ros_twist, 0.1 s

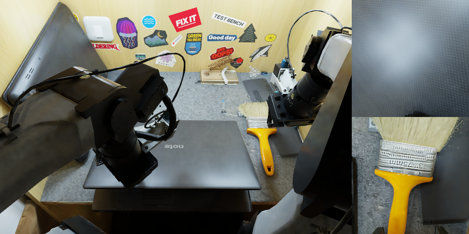R 283 -258 91, 23 2 -97, 9 -100 0, 45. L 151 77 111, 19 -1 -98, -72 -68 -13, 0. Camera -80 -2 550, 64 -1 -77, -1 -100 1

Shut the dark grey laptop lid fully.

right_twist: {linear: {x: 0.000, y: 0.000, z: 0.000}, angular: {x: 0.00, y: 0.00, z: 0.00}}
right_gripper: {position: 0.046}
left_twist: {linear: {x: -0.031, y: 0.011, z: -0.074}, angular: {x: 0.15, y: 0.11, z: -0.30}}
left_gripper: {position: 0.000}
